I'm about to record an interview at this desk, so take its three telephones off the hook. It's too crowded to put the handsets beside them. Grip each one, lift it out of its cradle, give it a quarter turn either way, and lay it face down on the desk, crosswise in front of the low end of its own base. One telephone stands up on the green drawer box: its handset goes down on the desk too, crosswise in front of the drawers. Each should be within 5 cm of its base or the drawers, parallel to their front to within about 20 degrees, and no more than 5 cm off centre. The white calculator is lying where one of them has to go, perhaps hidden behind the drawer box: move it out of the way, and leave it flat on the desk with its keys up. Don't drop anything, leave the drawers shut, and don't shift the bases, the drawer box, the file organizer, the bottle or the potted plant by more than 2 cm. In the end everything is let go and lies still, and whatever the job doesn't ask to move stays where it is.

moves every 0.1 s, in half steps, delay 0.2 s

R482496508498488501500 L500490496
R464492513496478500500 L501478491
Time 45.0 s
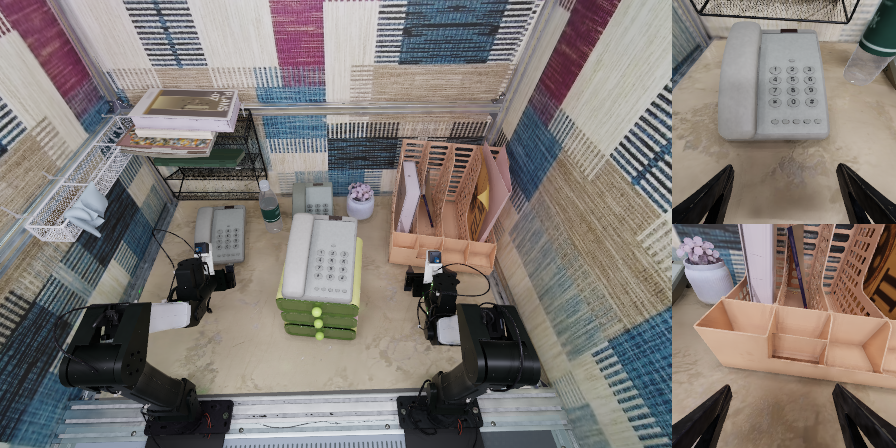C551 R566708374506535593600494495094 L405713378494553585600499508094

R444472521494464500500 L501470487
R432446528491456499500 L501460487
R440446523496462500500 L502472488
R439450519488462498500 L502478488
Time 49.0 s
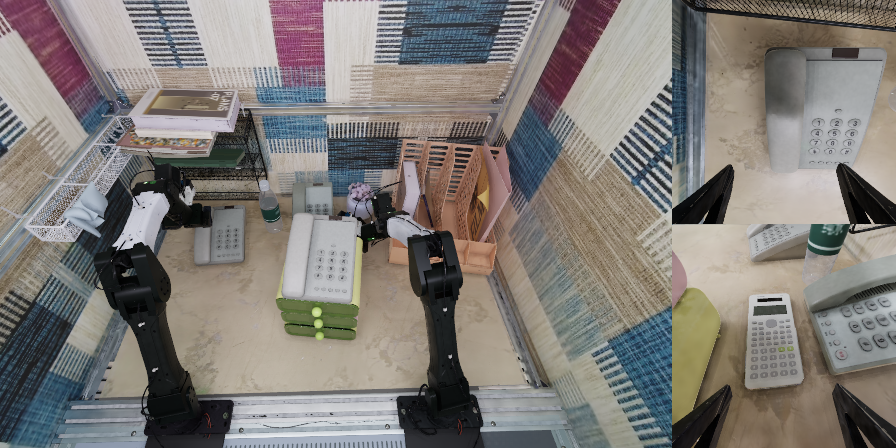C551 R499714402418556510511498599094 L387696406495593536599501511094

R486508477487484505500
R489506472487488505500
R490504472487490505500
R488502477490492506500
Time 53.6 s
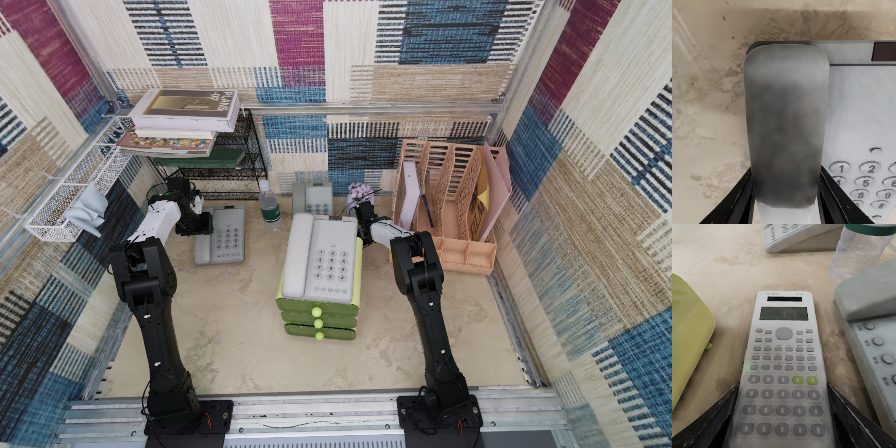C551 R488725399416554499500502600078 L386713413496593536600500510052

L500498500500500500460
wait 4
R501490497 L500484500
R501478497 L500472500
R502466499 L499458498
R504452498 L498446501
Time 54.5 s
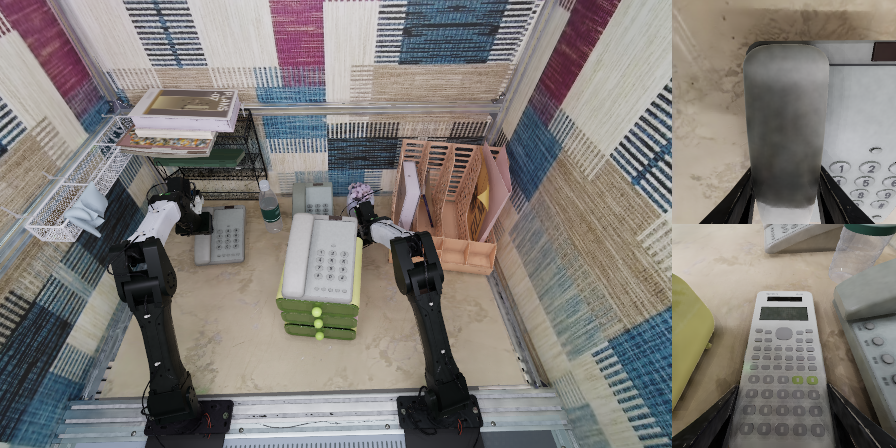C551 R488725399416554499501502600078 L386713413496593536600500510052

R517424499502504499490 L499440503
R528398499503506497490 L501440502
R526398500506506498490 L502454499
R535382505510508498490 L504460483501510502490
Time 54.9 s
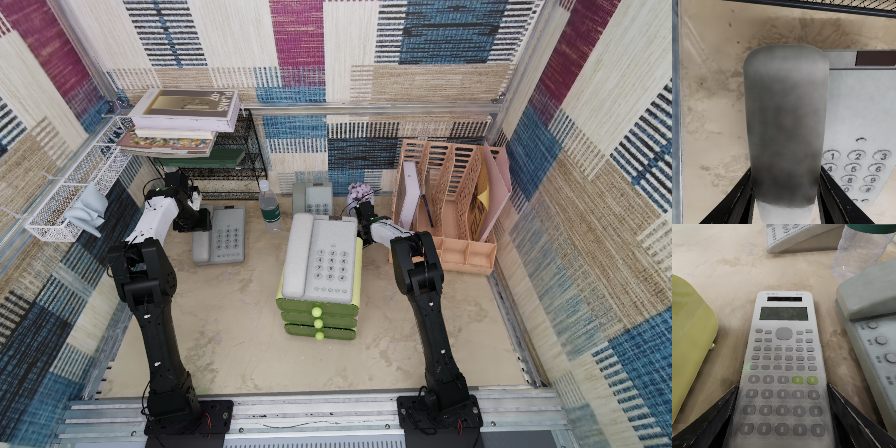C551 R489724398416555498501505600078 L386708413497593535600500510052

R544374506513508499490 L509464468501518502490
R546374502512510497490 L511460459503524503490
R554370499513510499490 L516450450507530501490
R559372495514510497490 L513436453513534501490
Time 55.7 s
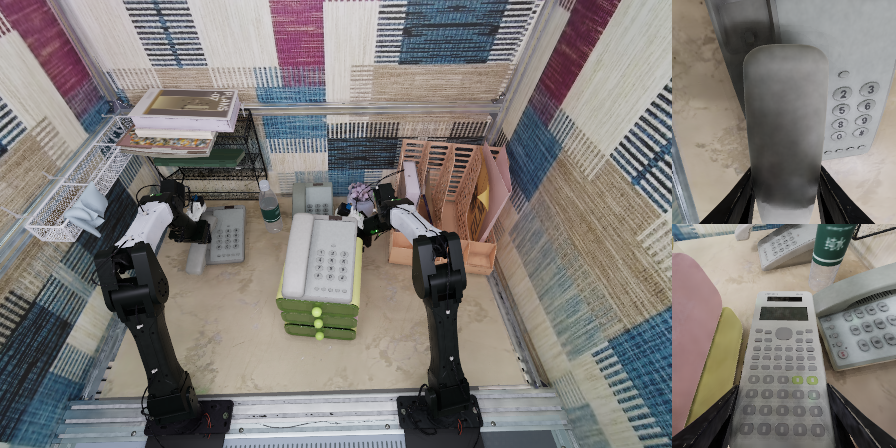C551 R502703398420559506512507599078 L390707398503596528600499491052

R570400482514508498490 L516462465512540502490
R575404478514508498490 L515460468512540502490
R573410477515508500490 L516462470512540502490
R577416471515508500490 L517464467511540500490
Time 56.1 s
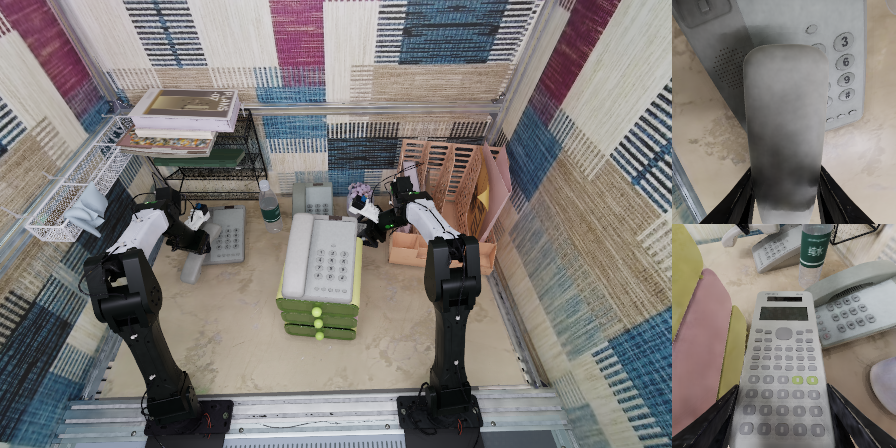C551 R513694396421560511519507598078 L392707390508596526596499473052

R578420468518508501490 L517466467509540501490
R573424468516506502490 L517468467509538501490
R574430463519506503490 L519470466506538500490
R572436460519504505490 L520474464504540500490
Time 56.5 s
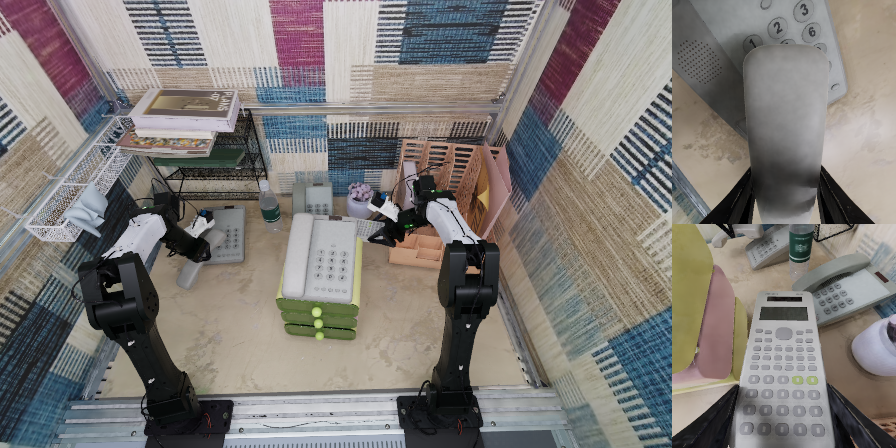C551 R527689393423561517527507596078 L394707384512596524590500456052

R568440455518502506490 L519474468503538501490
R562444451518500508490 L521476467503540501490
R557450444519500509490 L523478467501540502490
R551454440519498509490 L523478467500540500490
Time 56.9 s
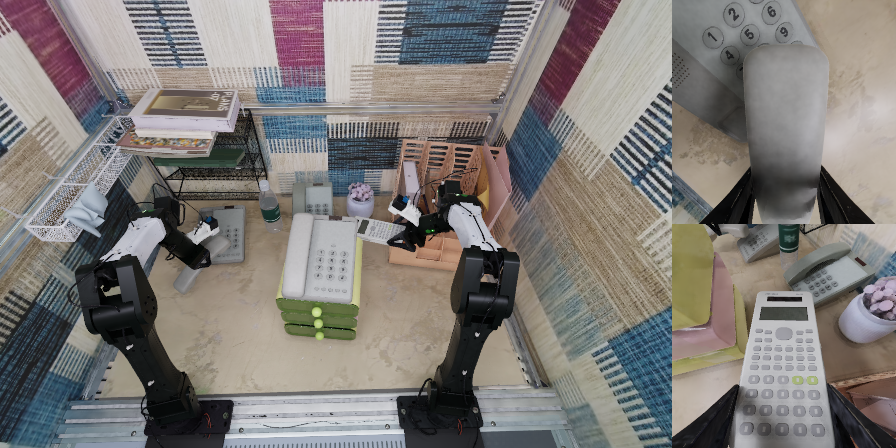C551 R541688389425562523534506594078 L396708380514597521581501441052

R547464440519498509490 L524480469500540500490
R542472439522496511490 L525480470501540502490
R534480436520494511490 L527482471501540502490
R527494439519494509490 L526482474499540503490
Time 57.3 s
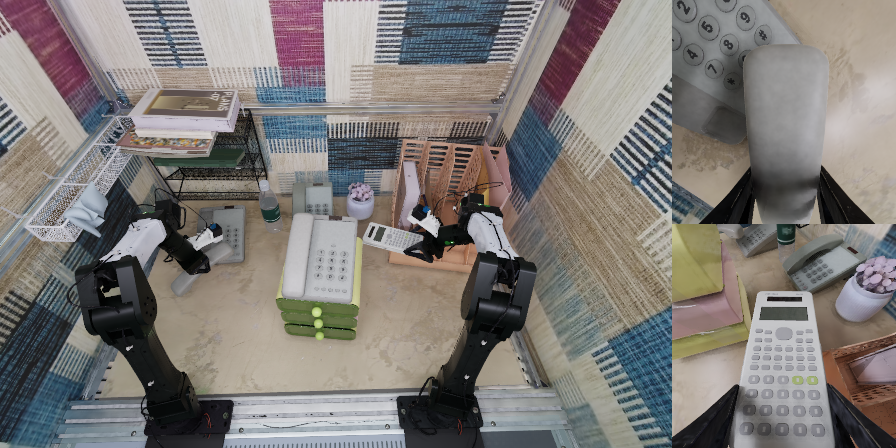C551 R552689381425561527538506592078 L397709376516598516570500428052

R518504445521492509490 L524482479499540503490
R511508448520492507490 L520484481500538504490
R507516460522492506490 L517488484498540505490
R502522469524494505490 L515492489497540508490
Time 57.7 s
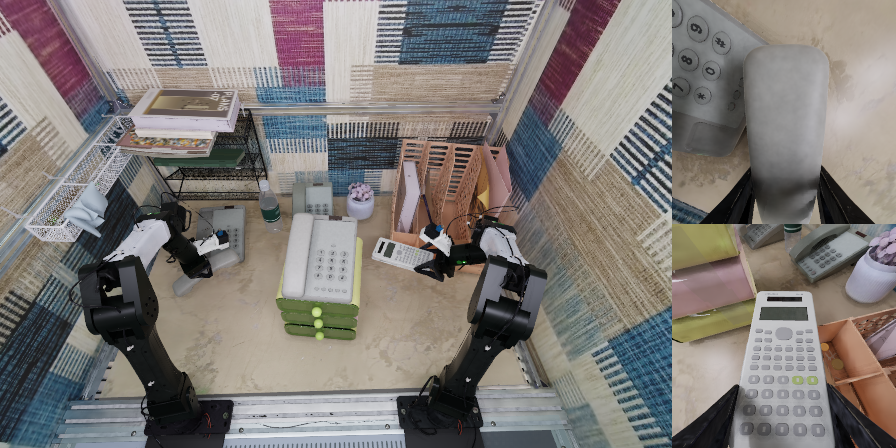C551 R558697371423558526538508592078 L400710374517598511556500417052

R499526477524494505490 L514496492495538509490
R498534484521496504490 L512502502495538509490
R497542493521496504490 L510506509495540509490
R497544497519496505490 L506506510495538509490
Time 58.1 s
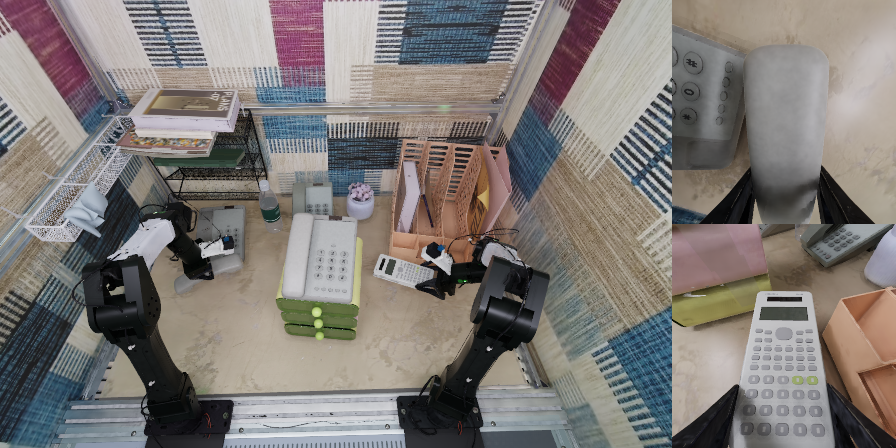C551 R559707363422557525536508593078 L402711373515599507540501408052

R496544500515496505490 L506510510494534507490
R496534506517498504490 L506514510496530506490
R497522508517498504490 L506514508496526506490
R497516508515498505490 L506512508496522506490
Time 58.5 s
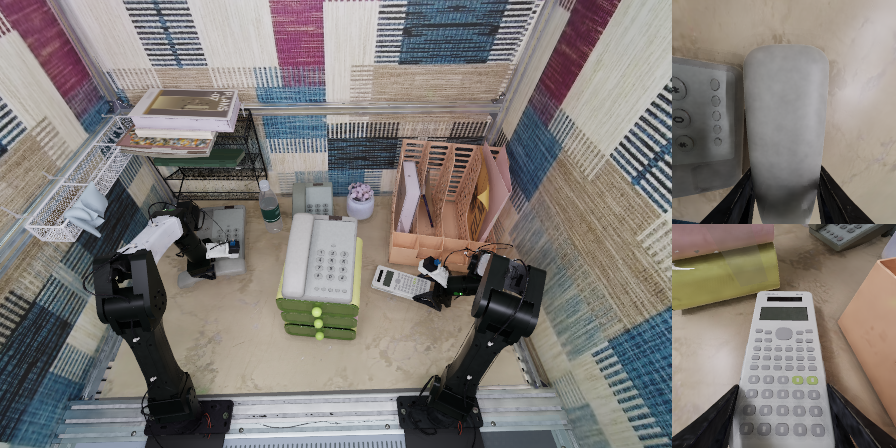C551 R558718360421557525535507594078 L403715375512599503524500403052

R497508508513500505490 L503510512500516504490
R497502508511500506490 L503508512501512502490
R496498506511500506490 L502506510501510502490
R496500506509500505490 L502508506501508502490
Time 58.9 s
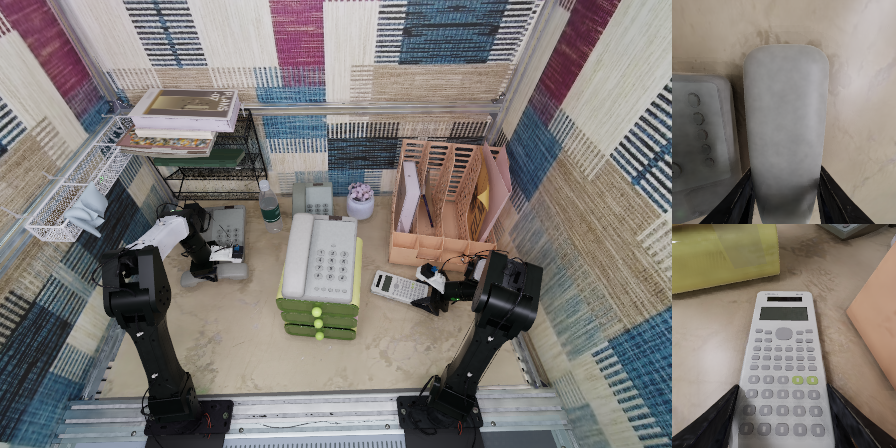C551 R558724360422556526534504594078 L404719376510599500515498401052

R497502503506500504490 L502510506501506502490
R498504501 L503512503500506500490
R498506501 L504514498498506501490
R499506498 L504512494496506500490
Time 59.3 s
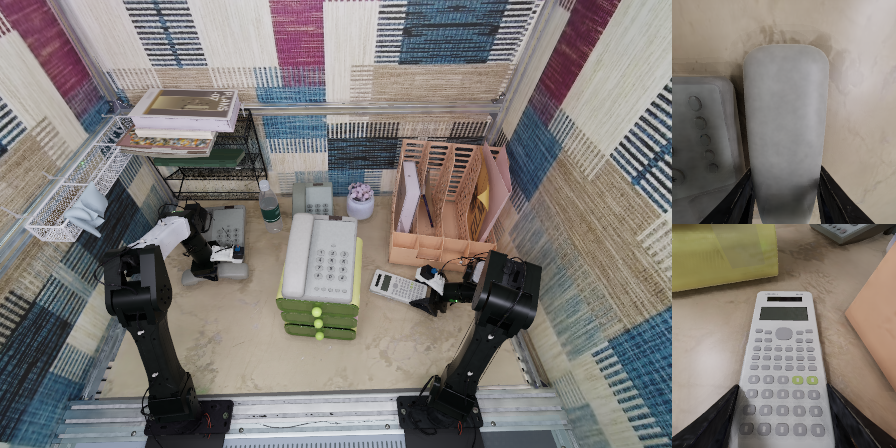C551 R557725361421554528535502594078 L403720377509600502513500401052

R499506498 L505508491496504500490
R500506496 L506502493
R500506496 L505502491
R500506496 L505502491
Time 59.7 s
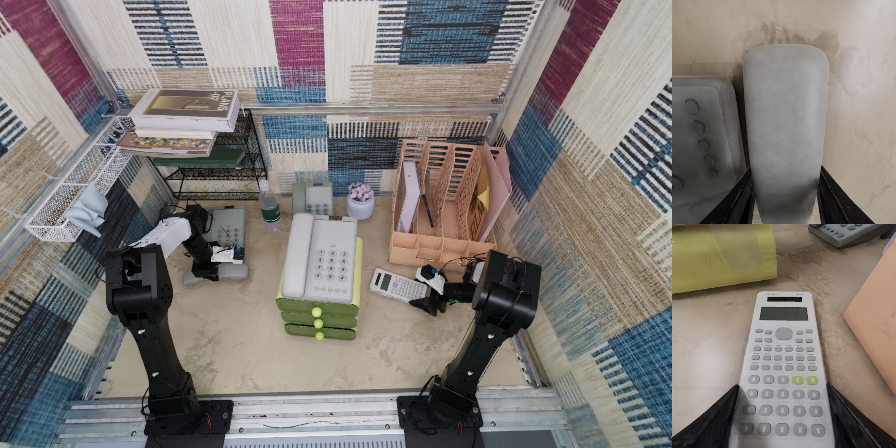C551 R557725361420553529535502594078 L403722378509600502512501401052

R500506496 L505502491
R500506496 L505502491
R500506496 L505502491
R500506496 L503502492
R500506496 L503502492
R500506496 L503502492
R500506496 L502502495
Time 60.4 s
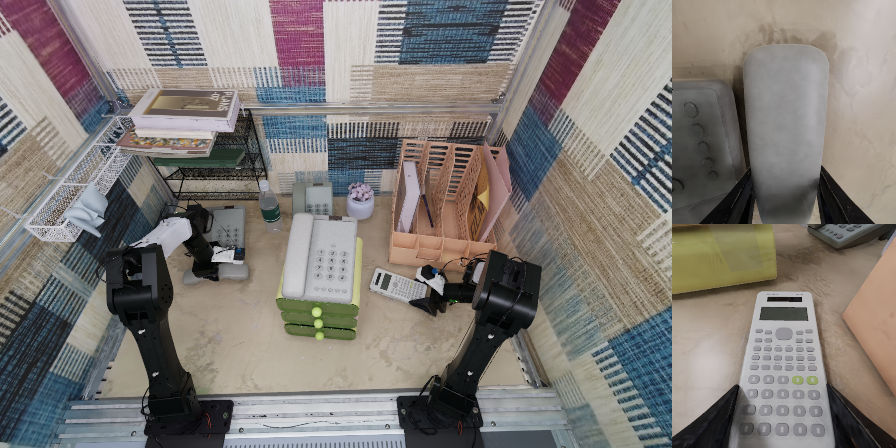C551 R557725361420552529535501594078 L403722378509600502511501401052

R501506497 L502502495
R501506497 L502500495
R503506497 L502500495
R503506497 L503500497
R503506497 L501500497
R500506496 L501500497
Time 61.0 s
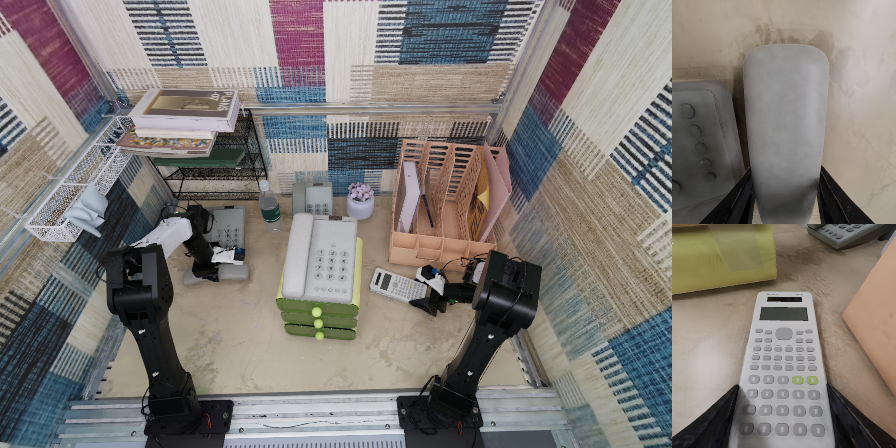C551 R557725361420552530535501594078 L404722377509600501510500401052

R500506496
R500506496
R501506497
R501506497498498496517 L501500502500500500524
R501506497498498496517 L501500502502500499524
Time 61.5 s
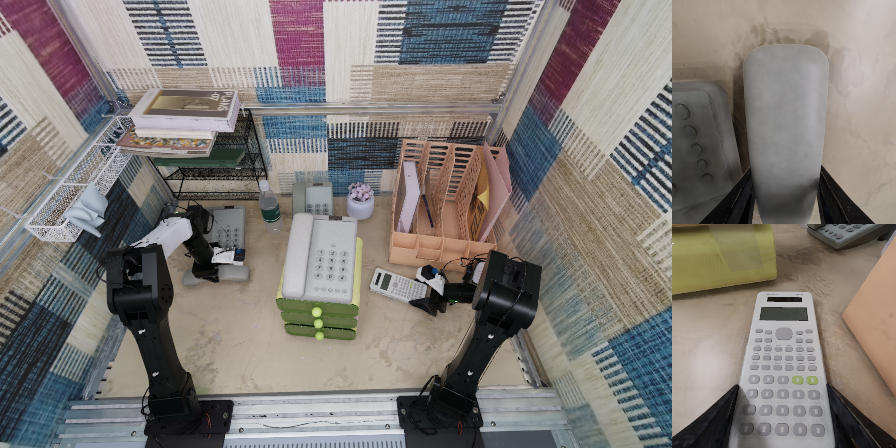C551 R557725361420552530535501594078 L404722377509600500510499401052

R501504497499498498515 L501500502502500499522
R503496501 L499496507
R503496501 L497496508
R503496501 L497496508
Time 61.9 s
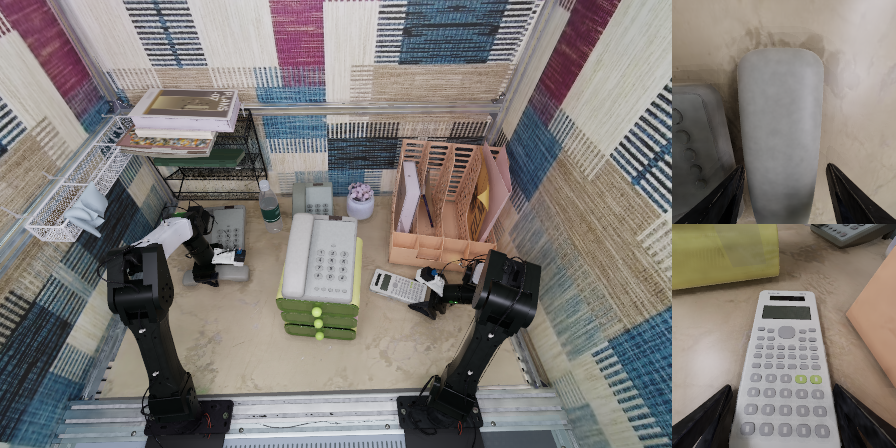C551 R557726360420552529534501594093 L404722376510599498510497401075

R501496502 L497496508
R506482500 L497482508
R512468497 L496466506
R516458496 L496452506
R517446495 L496436506
R508422492503506503500 L511422515504490498500
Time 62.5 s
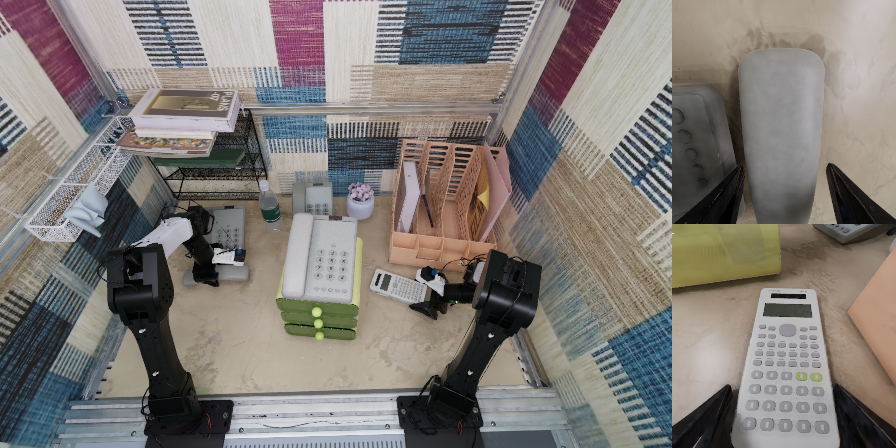C551 R558726360420554527533502594093 L404722376510599498510497401075

R497400493509508505500 L527412519504482494500
R480384489511514506500 L547416526505474491500
R467386479506518508500 L564430523504470488500
R459396474503522512500 L567446520500468485500
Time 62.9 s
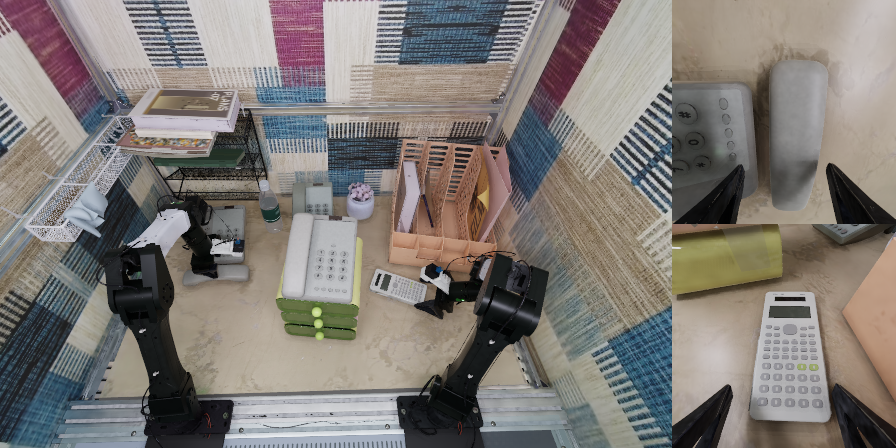C551 R560719358423557527535502594093 L406713380511599501515500401075

R454396478502524514500 L566454523500464485500
R449398480502524514500 L563460528500462485500
R450400484504524516500 L563470528498462486500
R450400484506524515500 L566476529498462484505
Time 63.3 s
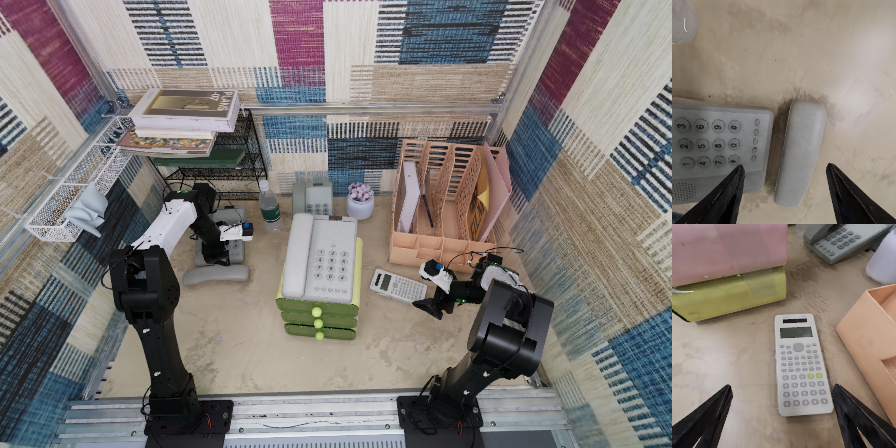C551 R556706353426558535543501590093 L415704385516598507528502404075

R449402482506524515500 L567476531499462483505
R449404482503524514500 L563474532500462485500
R449406482503524514500 L565472536503462486500
R449408480503526514500 L565472538505462485500
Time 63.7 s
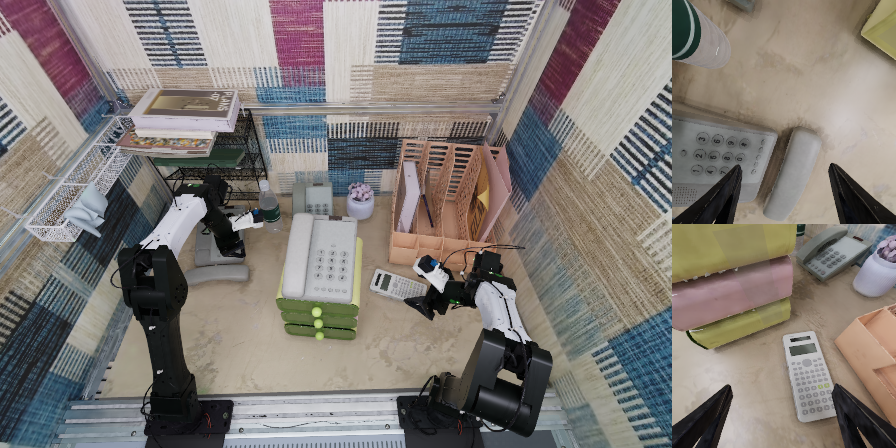C551 R548693348430557543553501585093 L425700389521597511544500410079

R449412480503526514500 L563474537505462485500
R449410480503526514500 L562476539507462484507
R449410482503528514500 L561476544507460486507
R452410483503528514500 L560476547509462485500
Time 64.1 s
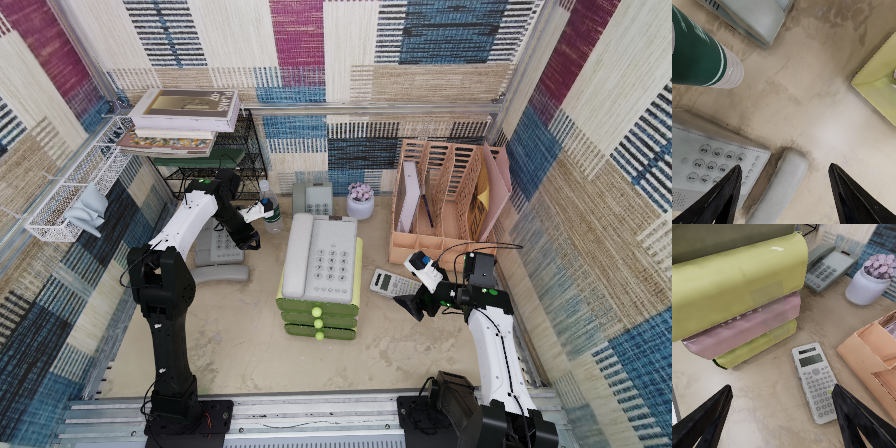C551 R540682344434556550561502579093 L435696392525596515558498419081

R451402486507530512500 L561478548512462487500
R452394489511532511500 L557480548512460487500
R452394489513532512500 L553482550513460488500
R454396493514536514500 L547486552513460488506
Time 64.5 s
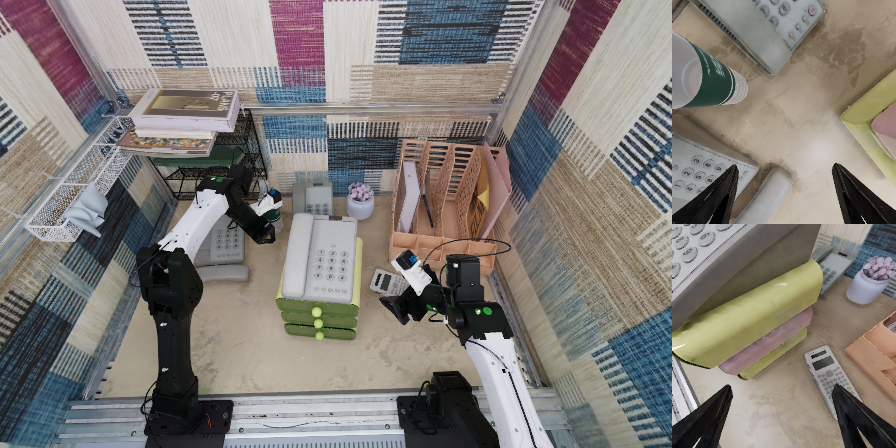C551 R531674338439559553568505573093 L445694396528594521571495429086

R454398493512540514500 L541490552513460490506
R456398494513542516500 L535492553514460492500
R454404499513546516500 L528498553516458491500
R454414504512548519500 L525502555518458491500
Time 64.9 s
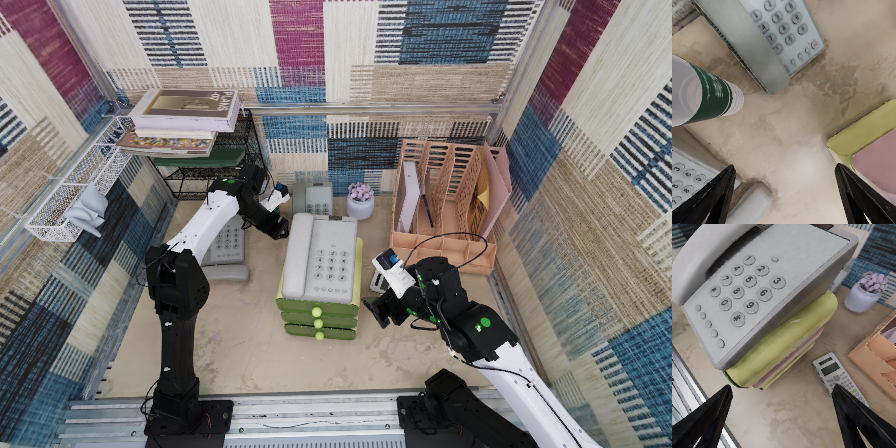C551 R520664333444558559573502568093 L453693399529592527581491442091

R452418505512548519500 L520506554516460491500
R448424511511550521500 L514512550516460491500
R443428513513550525500 L513512553518458491500
R441434514511548526500 L511520547516460491500
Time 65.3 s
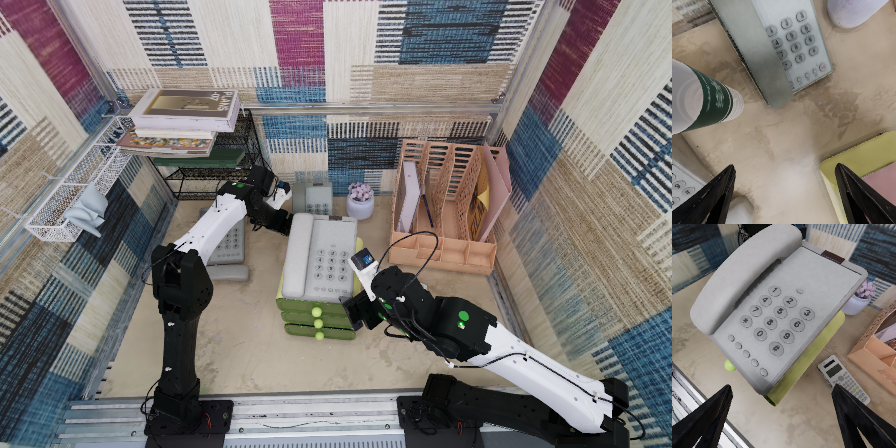C551 R508658330455559567581497558093 L457695403528590534590488457091

R434444514511546526500 L510512550518460491500
R433446515511544528500 L511506554520460490500
R431452516510540528500 L511506554520460492500
R431454511509538527500 L512506551520460492500
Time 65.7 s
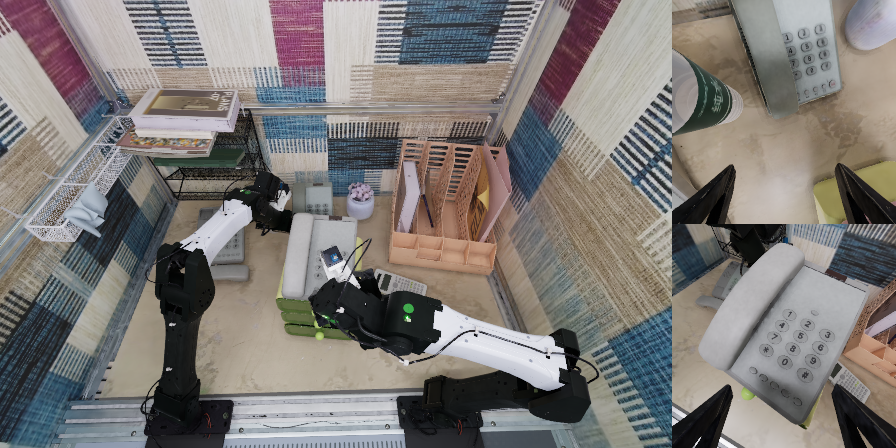C551 R495655331470557576591492542093 L459700407526588540595485473091

R438452508507534527500 L512508549519462494500
R447452502506530526500 L510510546516466496500
R464456502505526524500 L507508543516470498500
R473456498504522520500 L505504539514474498500
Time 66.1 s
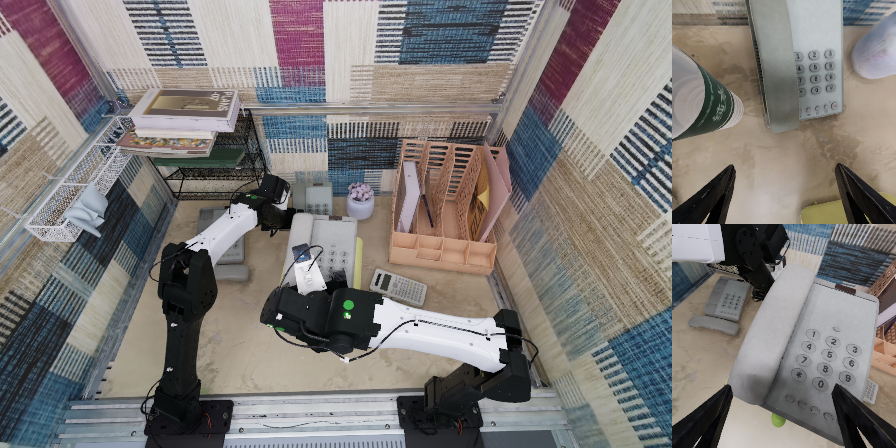C551 R482654333482553582596493526093 L462701410522585548597481488091

R481458495504518520500 L506496536515478500500
R486458493503514518500 L507494534515482500500
R491464493502512516500 L507492534513484501500
R491464493502510516500 L506488534515484500500
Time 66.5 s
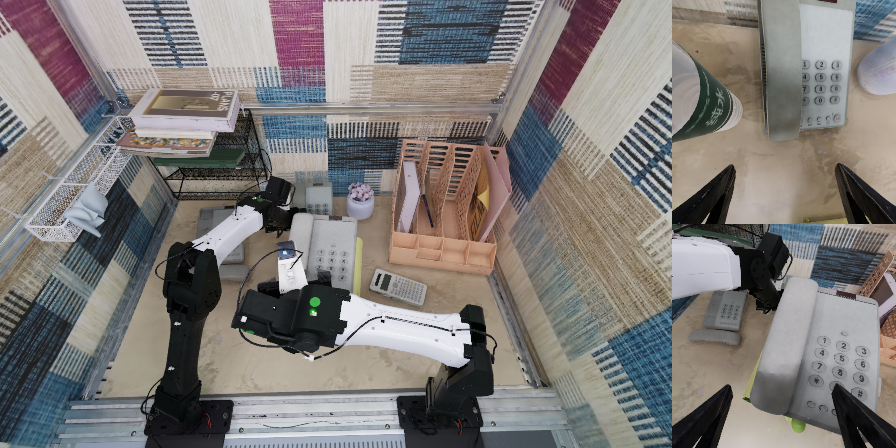C551 R476651333488552585598495517093 L463703412518584551598480497091

R489466494502508514500 L506484534516486502500
R489468494502508514500 L505482533516486502500
R489470494502508514500 L506480534516488502500
R493474494502506514500 L505480533515490500500
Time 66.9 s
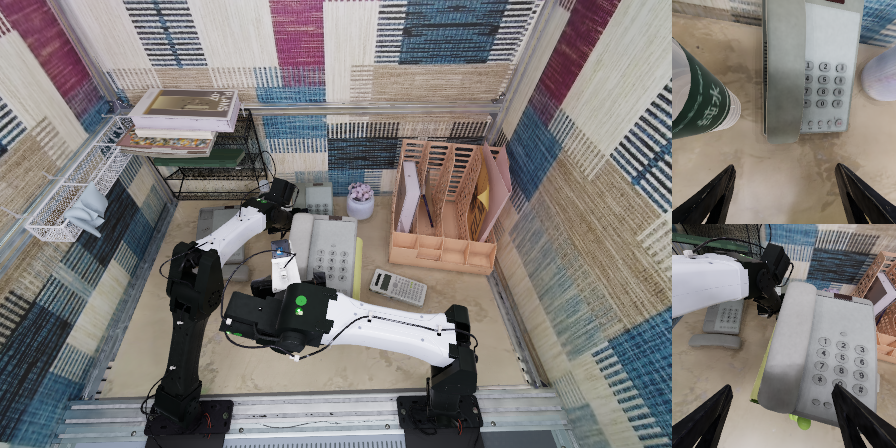C551 R474649333492551586599495512093 L464704413516584552598480502091

R498476494502504514500 L502480532515492500500
R500476496502502514500 L499482529513492501500
R498474496502500514500 L501482528514494503500
R497474497502500516500 L501482528514494503500
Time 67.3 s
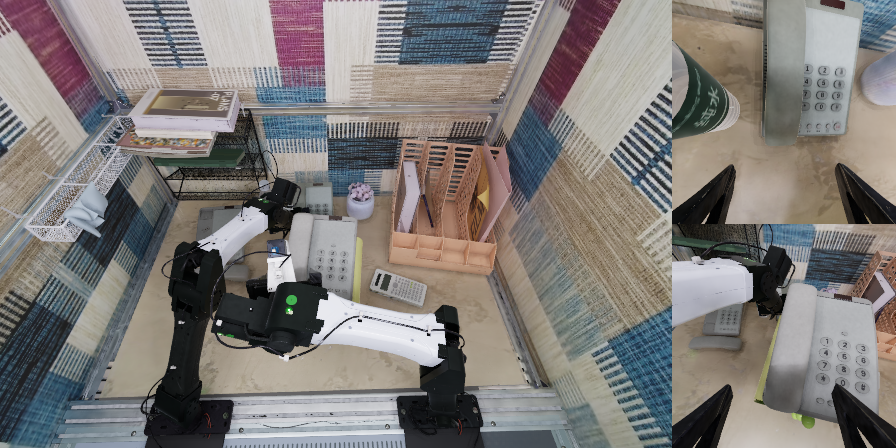C551 R473648333494551586599496510093 L465704414515583553598480504091

R498476496502500514500 L501482528514494503500
R499480498501500513500 L501484523513496501500
R502480499502500510500 L501488517509498501500
R503484501501500508500 L499494509
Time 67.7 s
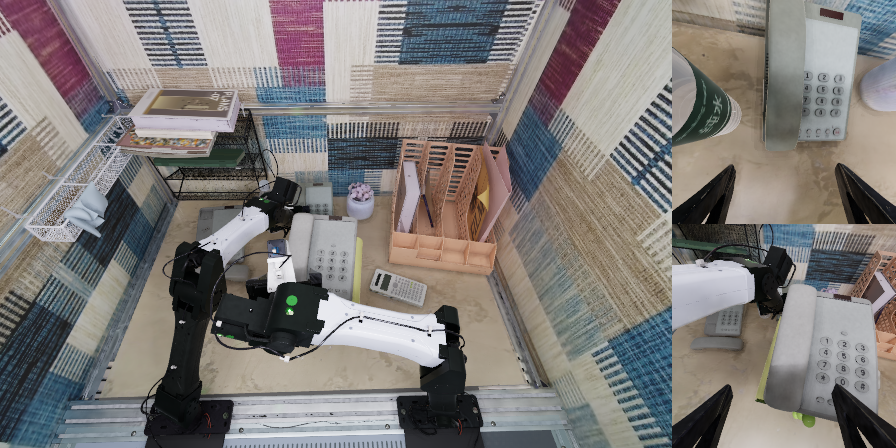C551 R473647332493551586599497510093 L465703416514582556598480505091

R504488500500500506500 L500498504
R502492499
hold
hold
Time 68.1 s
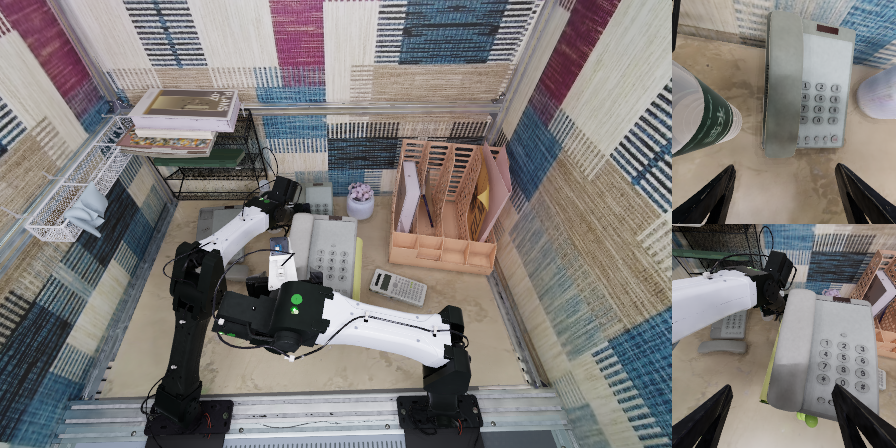C551 R473645332491550586600501510093 L465702417513580559598480506091

R500504500
R500504500
R500504500
R500504500
R500504500
R500504500
R500504500
R500504500
R504522520501506502491 L506514508499500503489
R510540541502510504491 L510528520499500507489
R512542545501520502486 L508546529497500514477
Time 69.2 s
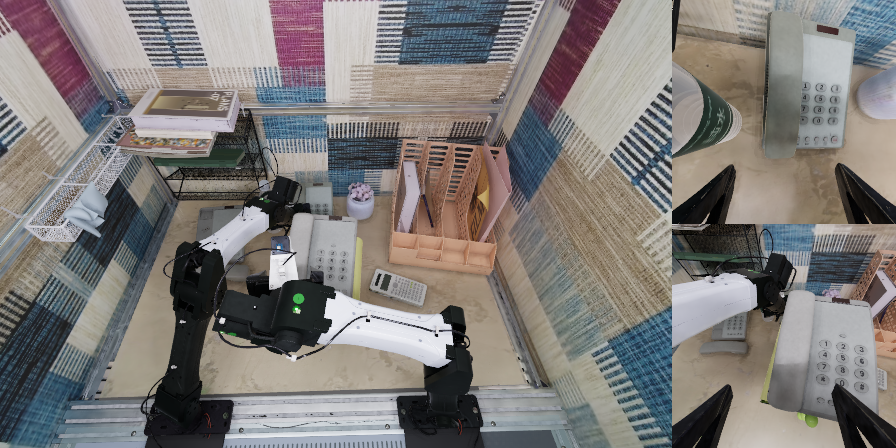C551 R473645332491549586600502510091 L465702418513580559598480506089

R509526542499528503491 L501560528495500519482
R499508524500520504495 L495546513496500517490
R498526527499516498500 L490536508495500515500
R507538532497514493500 L488520507499500513500
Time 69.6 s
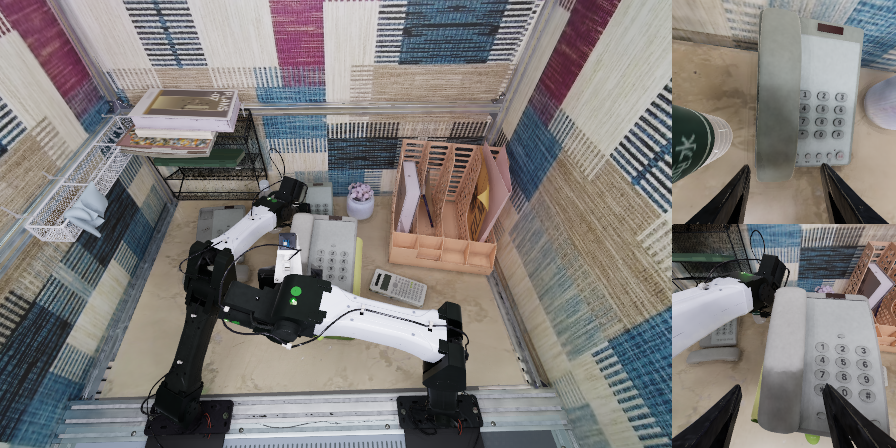C551 R475649338497550587600505500076 L467708424510580559598483505064

R507540538497514493500 L490516513500500511500
R502542536496512491500 L489520509498500512500
R499538529496508491500 L490522506498500510500
R498534522497504493500 L489520505496500510500
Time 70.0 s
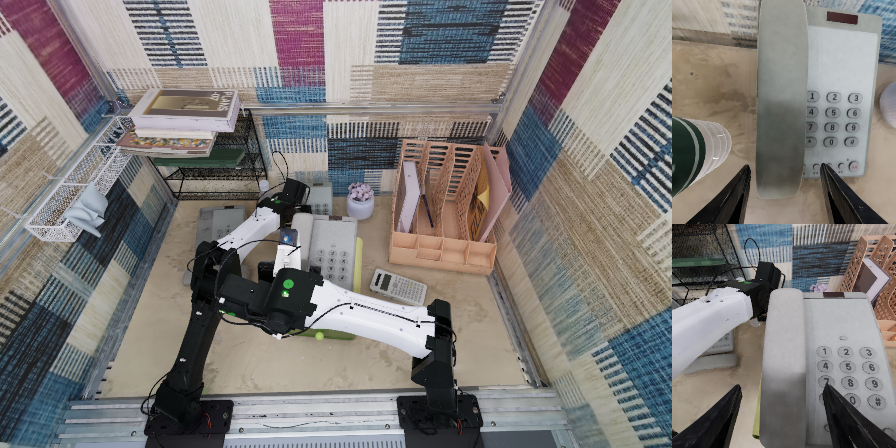C551 R475651342503550587600505494076 L467712426507580559599487505064

R498530520 L488518503498500510500
R498532520 L488514503498500510500
R498530520 L487516501498500510500
R498528520 L488516503498498510500
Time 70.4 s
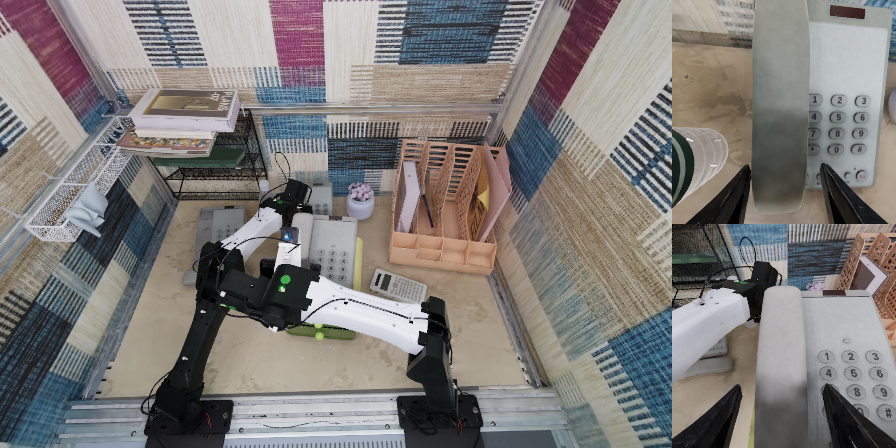C551 R476654345506550586600504491076 L467714427506581559599490504064

R497520514 L487514501497498508500
R498514510 L488512498496498506500
R498510505 L490508496496498506500
R500512504 L490506496498498505500
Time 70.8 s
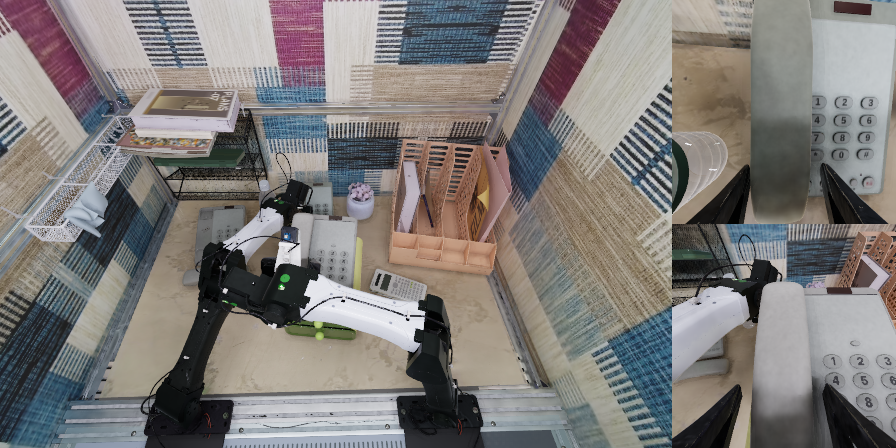C551 R475657347507550586600503491076 L467716428504581559600491504064

R502512504 L490506496
R502512504 L489506494
R502510504 L489506494
R501508502 L491508493
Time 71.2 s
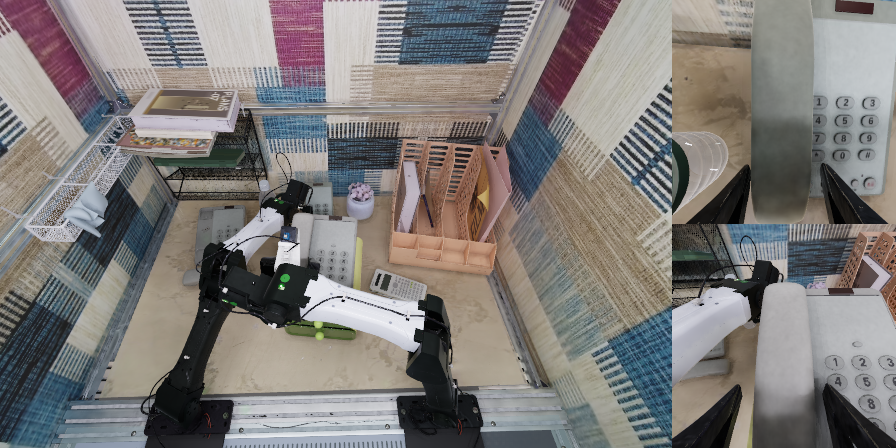C551 R475657347507550586600503491076 L467716428504581559600492505064

R500506500 L493504494
R499506498 L497498497
L498494501
L498494501
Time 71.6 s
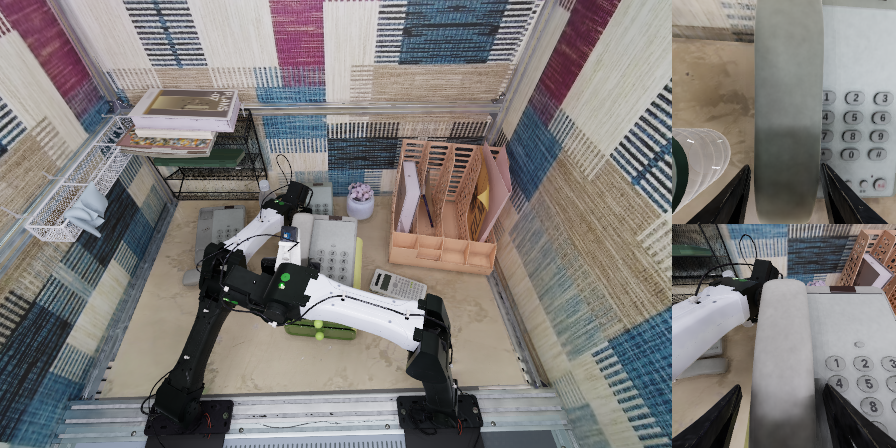C551 R475658348507551586600501491076 L466717428502582558600494505064

L500492500
L502494499
L502494499
L500492500
L499490503
L501490502
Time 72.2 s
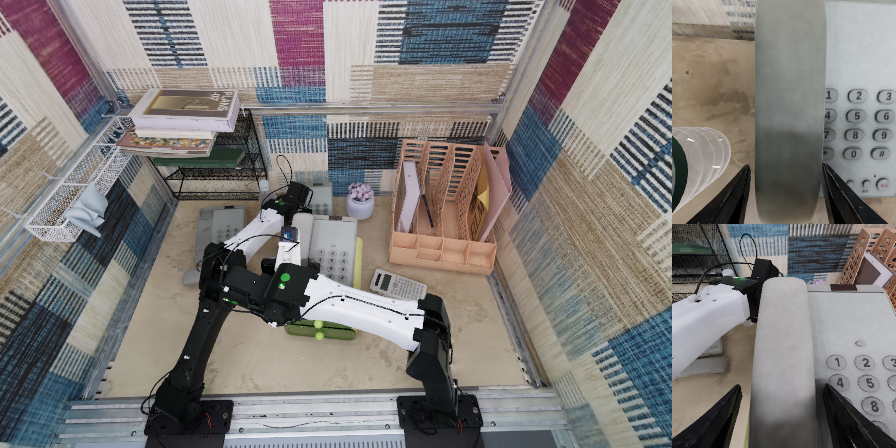C551 R475658348507551586600501491076 L465718427502582557600494505064

L501490502
R500498500500500500460 L501490502502502499460
R500498500500500500460 L501490502502502499460
R500498500500500500460 L503490501502500499460
R500498500500500500460 L503490501502500499460
